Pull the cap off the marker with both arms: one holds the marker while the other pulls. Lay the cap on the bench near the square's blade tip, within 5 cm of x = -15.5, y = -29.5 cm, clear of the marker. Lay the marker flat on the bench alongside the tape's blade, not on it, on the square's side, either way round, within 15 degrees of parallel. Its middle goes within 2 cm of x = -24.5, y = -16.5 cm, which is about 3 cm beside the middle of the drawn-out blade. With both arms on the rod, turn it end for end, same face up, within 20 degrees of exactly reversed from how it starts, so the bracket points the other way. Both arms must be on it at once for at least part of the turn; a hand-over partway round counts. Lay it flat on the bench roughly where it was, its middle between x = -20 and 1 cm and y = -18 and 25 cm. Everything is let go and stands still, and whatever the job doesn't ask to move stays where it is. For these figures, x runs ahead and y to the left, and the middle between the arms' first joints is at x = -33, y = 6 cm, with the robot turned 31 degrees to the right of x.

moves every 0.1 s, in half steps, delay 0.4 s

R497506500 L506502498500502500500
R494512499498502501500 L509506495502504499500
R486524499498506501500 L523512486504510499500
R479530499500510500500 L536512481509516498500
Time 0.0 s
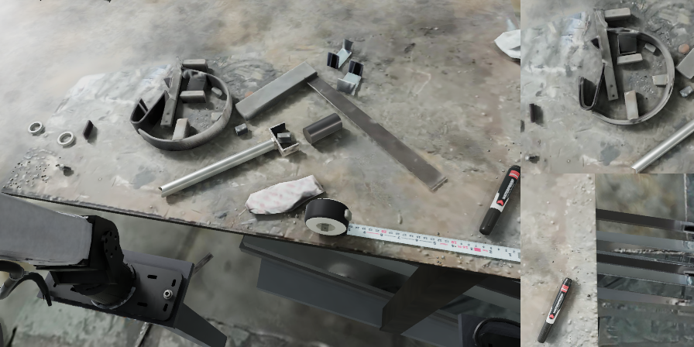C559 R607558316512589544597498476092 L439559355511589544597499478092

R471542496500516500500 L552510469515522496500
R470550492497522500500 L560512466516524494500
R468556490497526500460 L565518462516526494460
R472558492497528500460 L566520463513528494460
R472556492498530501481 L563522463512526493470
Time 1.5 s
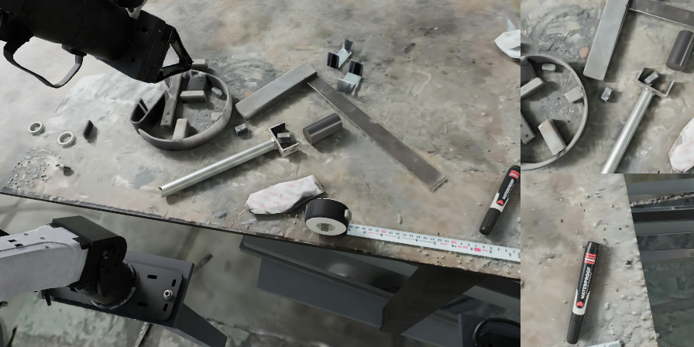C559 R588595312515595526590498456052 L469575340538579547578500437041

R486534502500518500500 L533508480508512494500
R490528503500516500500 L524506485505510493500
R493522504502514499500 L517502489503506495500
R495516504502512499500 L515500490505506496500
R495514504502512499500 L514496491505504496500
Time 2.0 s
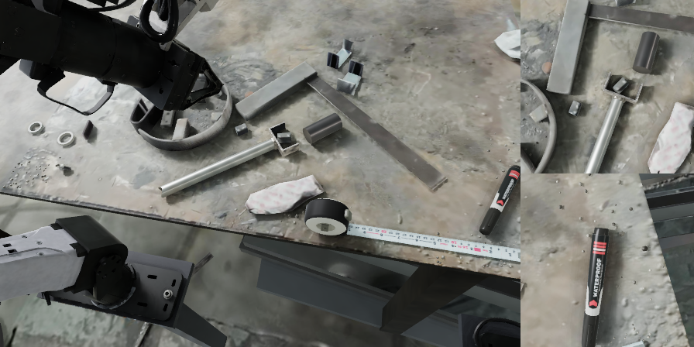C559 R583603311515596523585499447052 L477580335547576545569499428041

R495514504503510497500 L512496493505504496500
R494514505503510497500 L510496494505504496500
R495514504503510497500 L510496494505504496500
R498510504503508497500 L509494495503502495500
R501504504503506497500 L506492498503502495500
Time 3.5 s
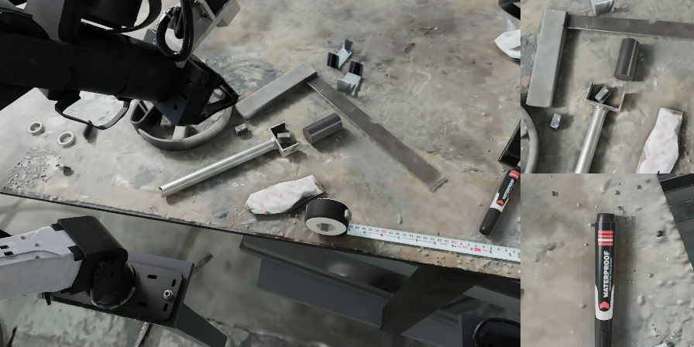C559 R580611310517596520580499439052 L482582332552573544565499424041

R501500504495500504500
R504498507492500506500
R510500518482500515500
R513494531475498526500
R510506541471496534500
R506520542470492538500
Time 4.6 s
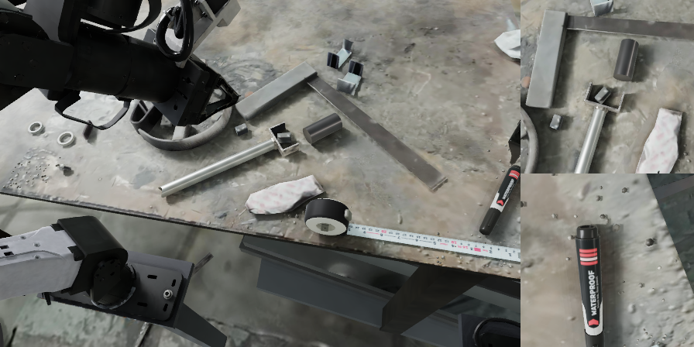C559 R585616315506600497577494436052 L482582332552573544565499424041

R493552516502496514500
R494536508502498512500
R492526494496498511500
R492518491496498511500
R494512492496498511500
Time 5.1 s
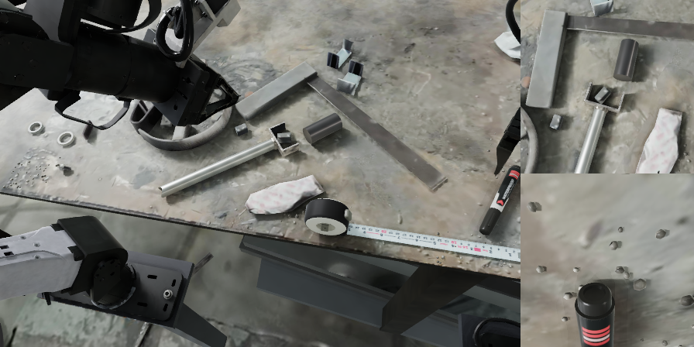C559 R587630319494599484578495438052 L482582332552573544565499424041

R494508492498500510500
R494508492498500510500
R494508492498500510500
R494506492498500510500
R495506494496500508500
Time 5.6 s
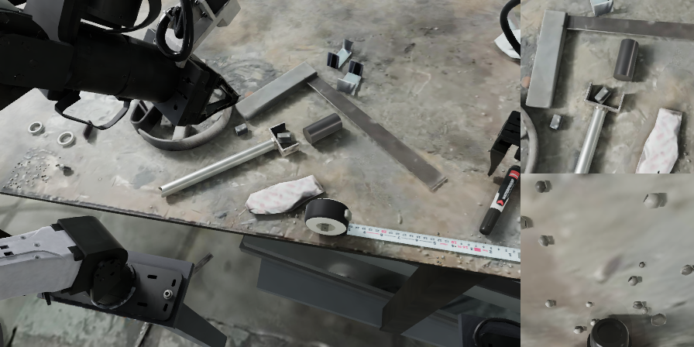C559 R586633320493599485579496439052 L482582332552573544565499424041

R496504495498498507500
R497502497498498504460
R499500498498500501460
R499498498500500500470
R500498500500500500483
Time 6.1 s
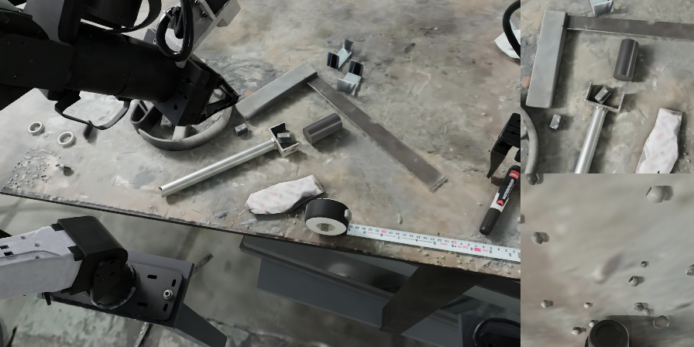C559 R586634319490598484579498439052 L482582332552573544565499424041

R500498500500500500483 L502500499
R500498500500500500483 L503500497
R501482502 L513506494502504499500
R501466502 L521512491503508497500
R499440506503502497490 L533524480503514497500
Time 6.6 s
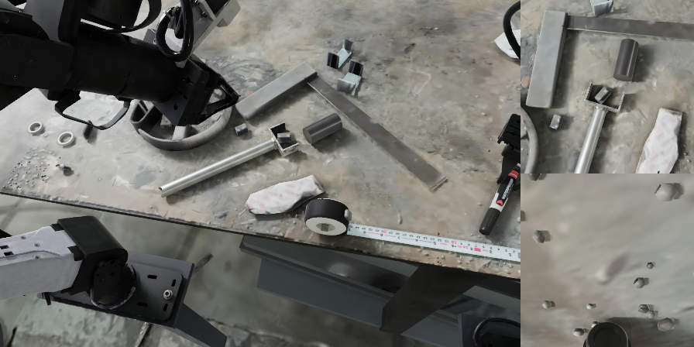C559 R586634319489598484579499439017 L482582332552573544565499424041

R501414520510504497490 L542532473505518496500
R493396529517512496490 L550536469506522495500
R482392528519522495490 L553540466505522496500
R466406518515538496490 L554540465503524495500
R449420511513546497490 L557544465503524495500
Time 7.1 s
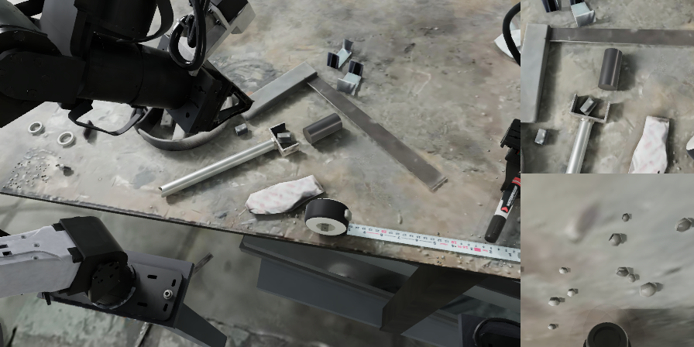C559 R585631315487596477579496439017 L488583330558570541558499419041

R441440505513554497490 L556550464502526496500
R439454502513560497490 L556550461500528497500
R438468492509562498490 L558550460500528497500
R438482482502564499490 L558550457502530496500
R439488483502564499490 L557550455503532497500
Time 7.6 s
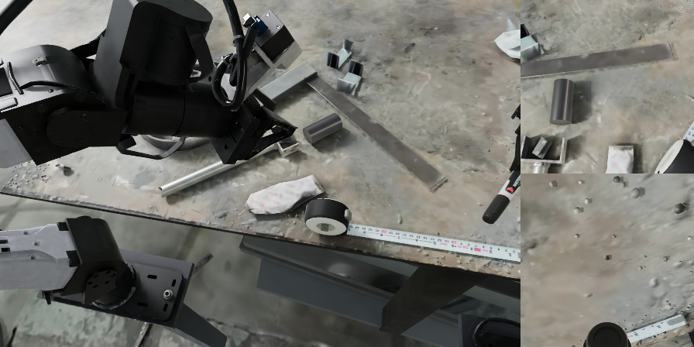C559 R580616315486597482569496428017 L501588323571561534543500410041

R445490484503562500490 L551550458502530499500
R459488488504550499490 L536540468500524500500
R465488490503544500490 L528536471500522503500
R468488493504538499490 L526530475500520500500
R471490493503534500490 L526528475500518500500
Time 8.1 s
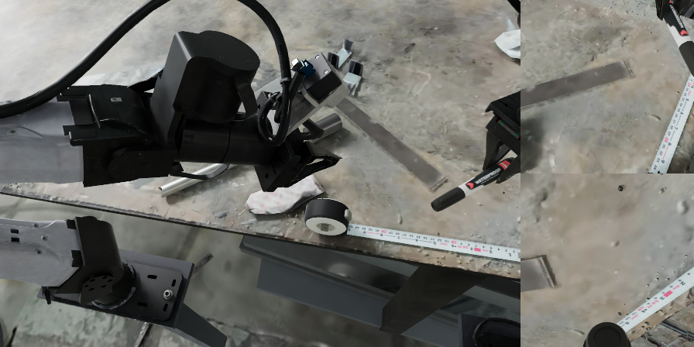C559 R568612312484598489542497409017 L515595316581554522526500403041

R475488495504528499490 L519530479501516502500
R481490495504524499490 L515526480500514503500
R485490497504518499490 L508524485500512503500
R486490496504516499490 L508522485500510503500
R485490497506516501490 L510522487501510502500
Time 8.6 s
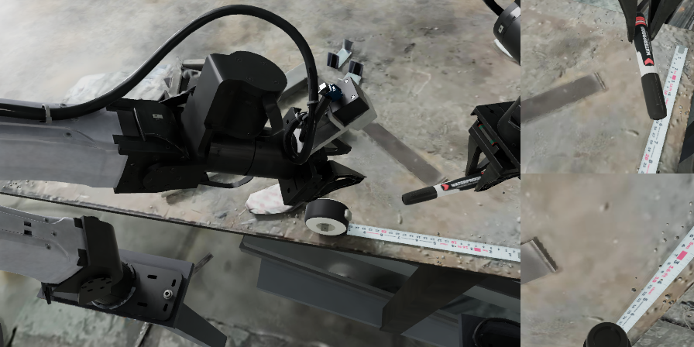C559 R562612310483598493520496402017 L522599312585551513515500401041

R485490497506516501490 L511522485501510502500
R486488499506514501490 L510524487500510503500
R489490499506510501490 L504522489499508506500
R490490501506508501490 L501518492499506506500
R493490501506506501490 L499514493501506504500
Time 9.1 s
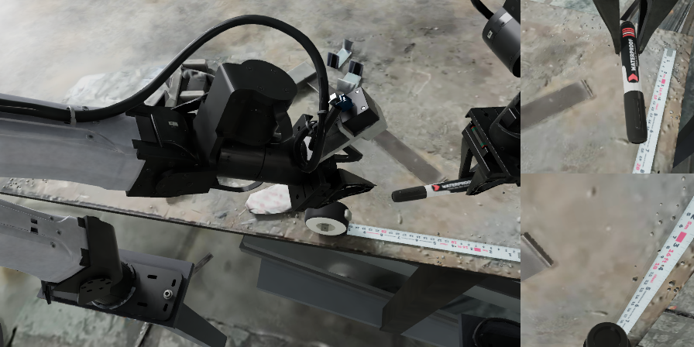C559 R559612308483598494511496401017 L525601310586549509510500401041

R493490501506504501490 L498514494501506504500
R494490502506502501490 L499514496501504504500
R494490502506502501490 L499514496
R496490501 L499512496
R498494501 L497508497
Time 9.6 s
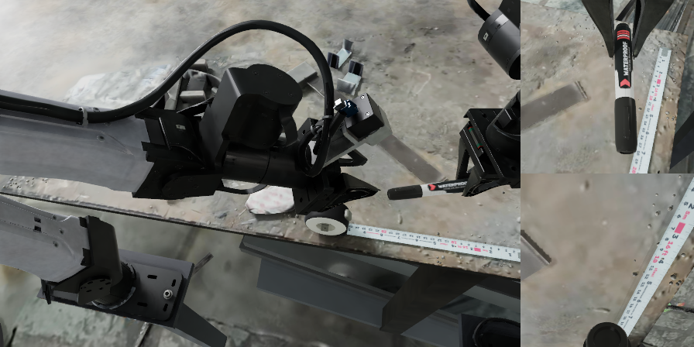C559 R558612308483598494506495400017 L526602309587549507508500400041

L499506498
L499504498
hold
hold
hold
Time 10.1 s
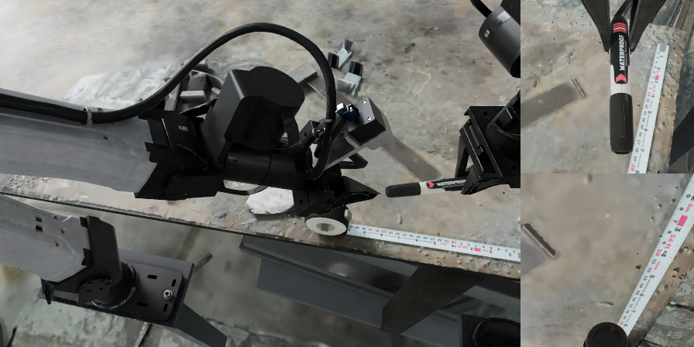C559 R557611308482598497505498400017 L526603308586550506507500400041

L507506496500500500507
L516510494500500500507
L535520495
L548524499
L558526507499496498500
L564516514499494496500
L559496518499492493500
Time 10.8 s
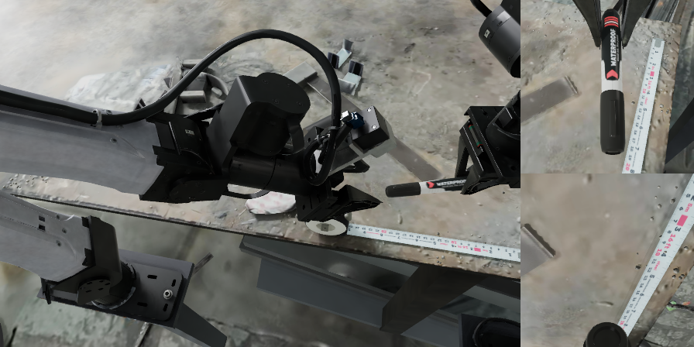C559 R557611308482598497505498400017 L528606307586551504504500400047

L548486517501492492500
L534476516501492492500
L527472517504492492500
L523470515504494492500
L521472516502494493500
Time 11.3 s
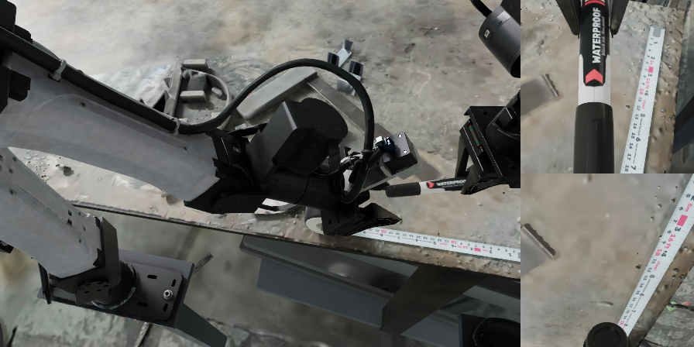C559 R557611308482598497505498400017 L535615305584555501502499400047

L520474515502494493500
L520474515502494493500
L513482513501494494500
L509490508500496497500
L505494506500496497460
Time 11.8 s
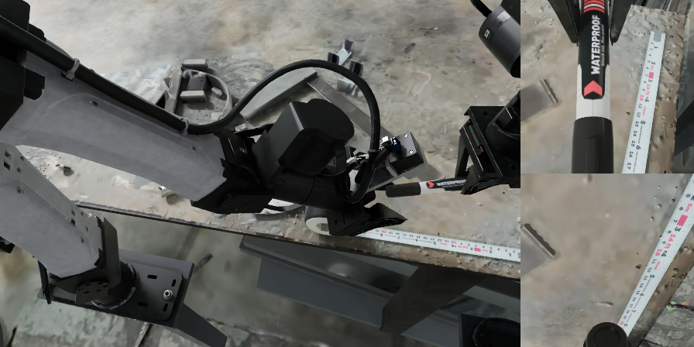C559 R557611308482598497505498400017 L537615305584554501502499400047

L503496503500498497460
L501498502502500499476
L500498500499500498483
L500498500499500498483
L500498500500500500483
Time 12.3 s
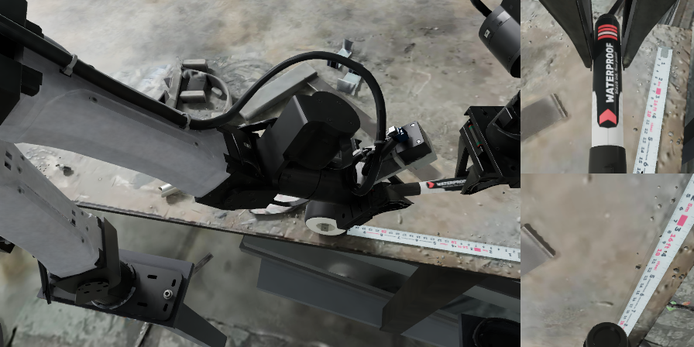C559 R557611308482598497505498400017 L539612307585552504505499400021

R503500500 L496498501
R506500501 L492498499
R514500501 L479498499
R523500502 L465498498
R527500501 L453500497
R535500502 L449502495
R544502503502500493490 L451506497
R533502499502500493490 L462506495
R527502498499500493490 L465506493
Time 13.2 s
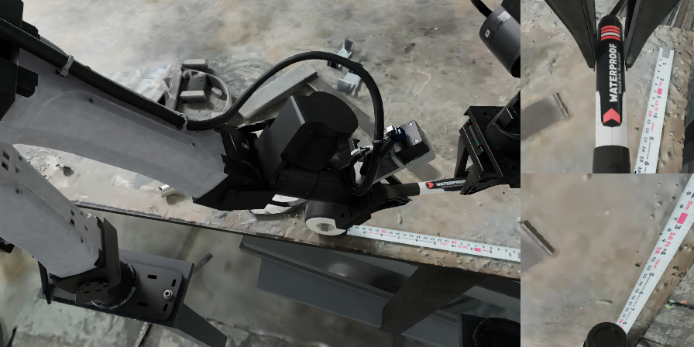C559 R557611308480598496506497400017 L538612307586551505506499400018

R527504495499502493490 L465506493
R527504495 L464508494
R527504495 L464510494
R523504494 L469512494
R519504495 L475512495
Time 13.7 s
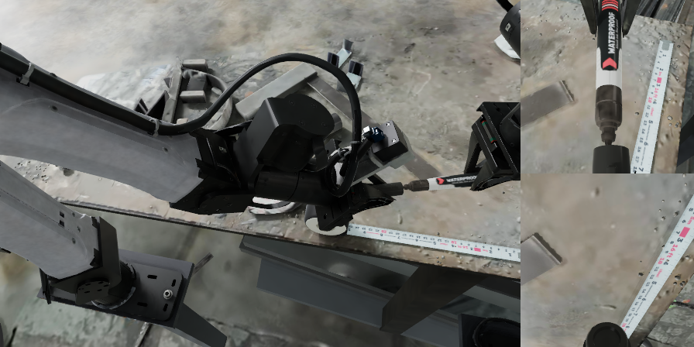C559 R561610309480598498506499400017 L533611307586550506507499400018

R516504494 L478512495
R515504493 L478512495
R515504493 L478512495
R515504493 L479512494
R513504494 L485508494
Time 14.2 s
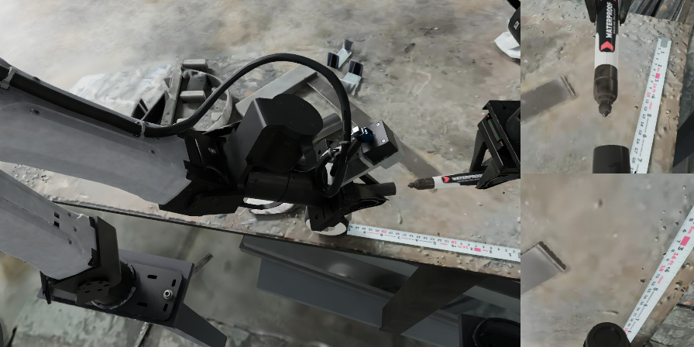C559 R562610310480598498506499400017 L531611307586550506507499400018

R509504492 L492504496
R505504493 L496502498
R502504493
R502502496
hold
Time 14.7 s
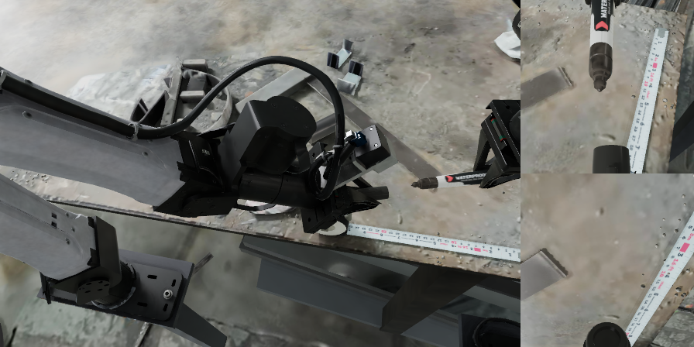C559 R564611310482598499505500400017 L528612306586551505506499400018

hold
hold
hold
L499500511
L498500520
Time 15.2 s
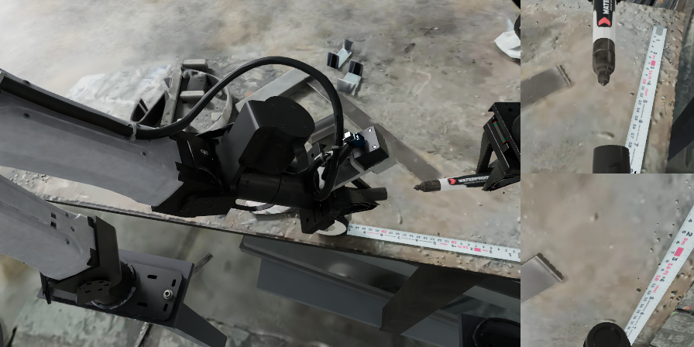C559 R564611309482598498505499400017 L528612306586552504505500400018

L506500542
L515498555
L534498568
L549492571500508497490
R496500498 L558490569502510496490
R495500497498504501490 L561492567500510497490
R494500492498510501490 L568492560502510499490
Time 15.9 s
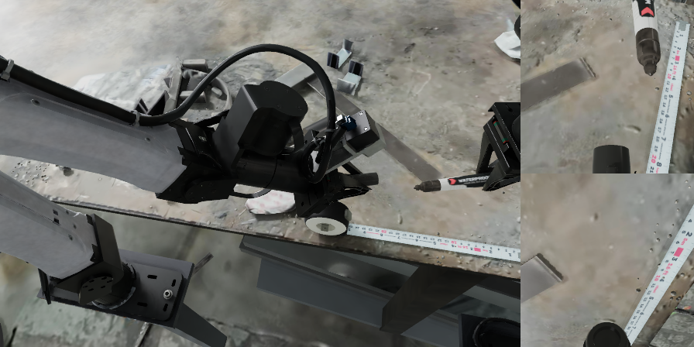C559 R564611309482598498505499400017 L527613314585553506508499400018

R488500489498514501490 L574492558502510499490
R484502484498522501490 L582492549503508497490
R480504485500524503490 L587494542502506496490
R477512482498526501490 L591500534502506499490
R477520485500528503490 L592504530
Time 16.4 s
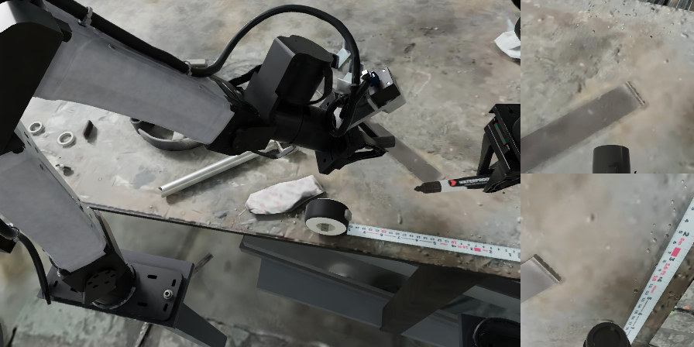C559 R565611308482598498504499400017 L536613329584554504506498400018

R481532490500524503490 L594510523
R484538493498522501490 L597516513
R486540496498514501490 L595530504500506500490
R490540498498510501490 L593540506
R492544499497506500490 L586552504
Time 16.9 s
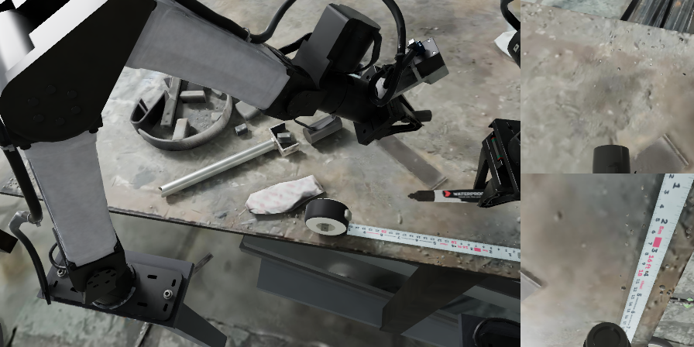C559 R562614304482598500491498400017 L552612339585553503504499400018

R492548499 L582560499
R493554498 L566566495500500503490
R493556495 L553566495
R493550495 L537558498
R493544495 L527554498
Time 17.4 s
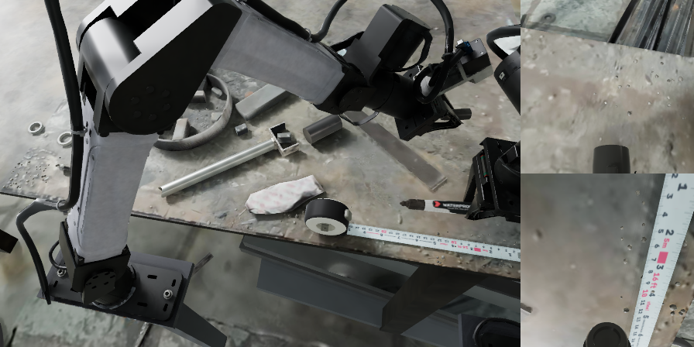C559 R561622304482598502484499401017 L568618341585553500500499400018

R495532497 L523542496
R495524497 L520532496
R494516499 L519522495
R494512499 L519516495
R494510499 L519514495
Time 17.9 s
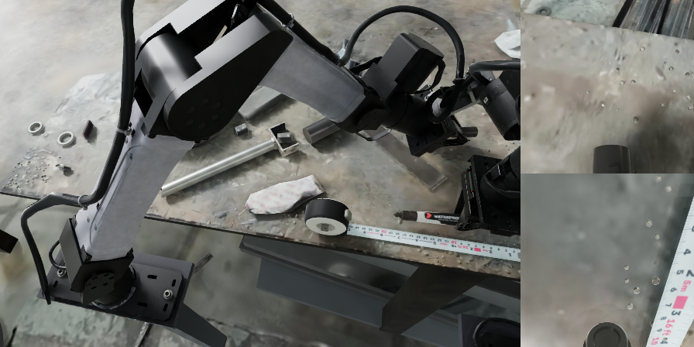C559 R561631303482598502483499401017 L574629341584554499500499400018

R494508499 L518514493
R494508499 L518516493
R493508501 L513514494
R494508499 L509506498
R497504500 L504504502
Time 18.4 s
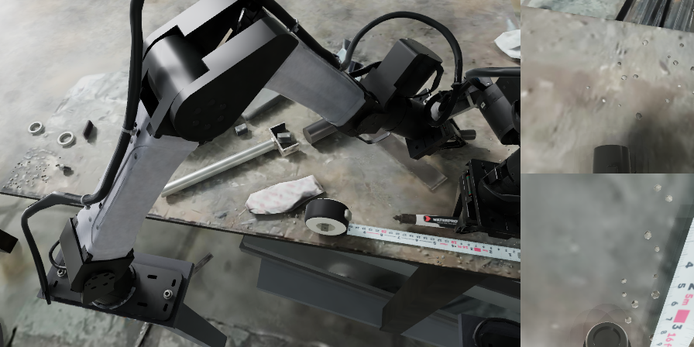C559 R561632303482598501483498401017 L574631341584554500500499400018

R500502500500502500519 L501504502500498500532
R500500500500500500519 L500504500500500500532
R500500500500500500515 L499504498498500501523
L499504498
hold
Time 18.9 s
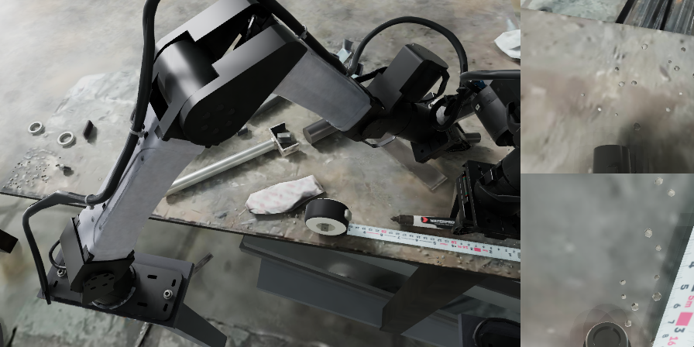C559 R561633303482598500483497402018 L576632340584554500501499400022

hold
R498492504 L499494498
R496482508 L497488500
R496458511 L496466498
R494432521 L496444498
R493414532511496501500 L484420500
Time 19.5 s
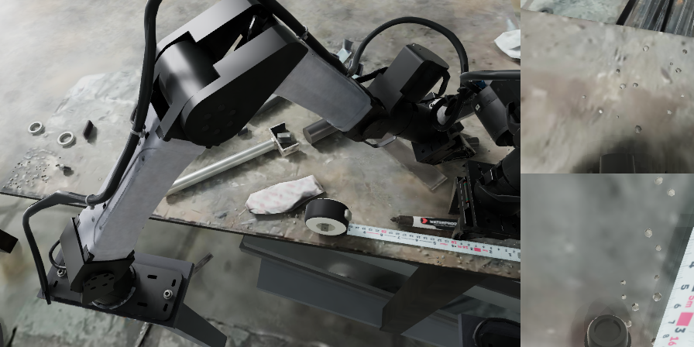C559 R561633303482598500483497402035 L576632340585553500501499400049

R493406535516490500500 L477396501
R494420531513478494500 L465378505506500492500
R497434528512466490500 L453376506506498492500
R499448524513456487500 L438394507506496498500
R502456522510452484500 L429416512504494502500
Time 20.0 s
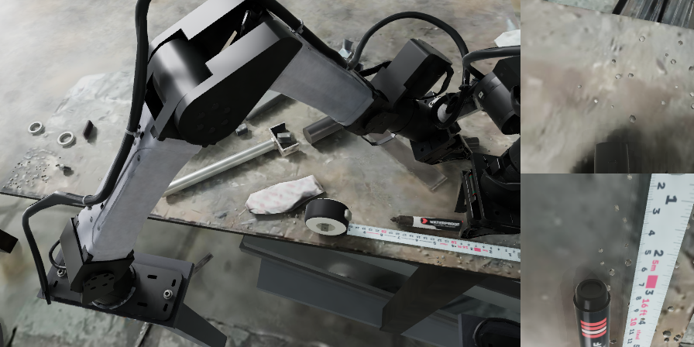C559 R561626301483598495483492402035 L575631340581558499501497400049

R502458522512448483500 L426436515505492506500
R502456522512446483500 L425448516506490508500
R504450520512446483514 L425458516508490509500
R504448520513446481514 L425464516508490509500
R502448522513446481506 L425468516508488509500
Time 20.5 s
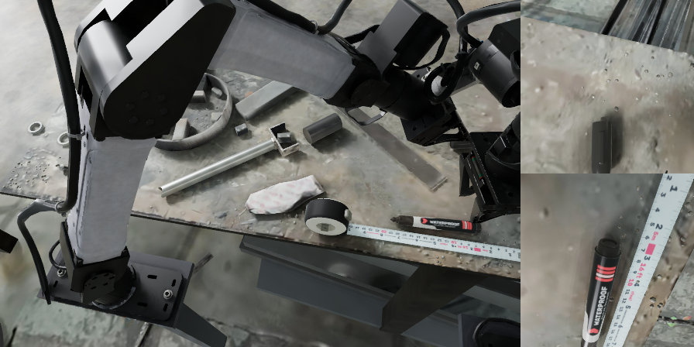C559 R560616303491599494503494400035 L566616338580560500503496400049

R501446520516446482500 L422470516506488510500
R495444519517446483500 L422470516506488510500
R491442518517446483500 L425470516506490510500
R481438518520446483500 L423472514506490510500
R476436518523446486500 L422474513506490510500
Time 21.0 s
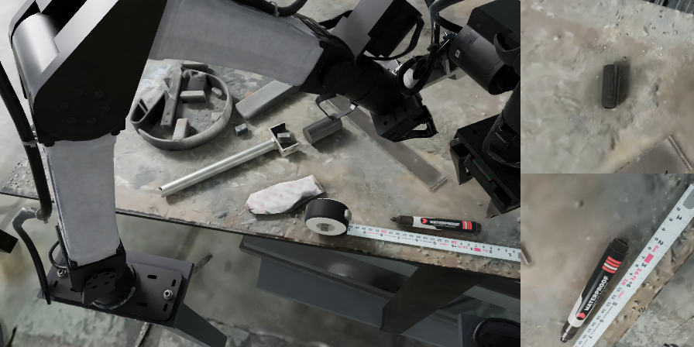C559 R560609303504600496535495406048 L553614339573568504510496401049

R467436517524448488500 L422476513506490510500
R463434515524450488500 L424476512506490510500
R459436513525450490500 L424478512506490510500
R458438512525450490500 L422478510505490512500
R459442510524452491500 L421480511505488512500
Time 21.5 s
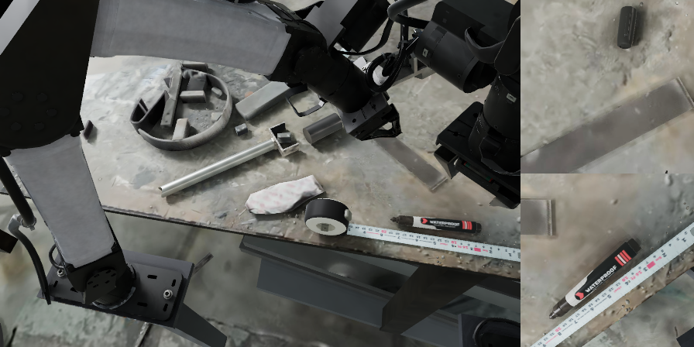C559 R556602303515599505564495423048 L539613339564577508517496402049

R458446512525452492500 L424482512505488512500
R458454512526452494500 L422484510505490512500
R458460509526450494500 L422484510503490513500
R454464510529450497500 L421484508502490512500
R455470509527450495500 L424484509503490510500
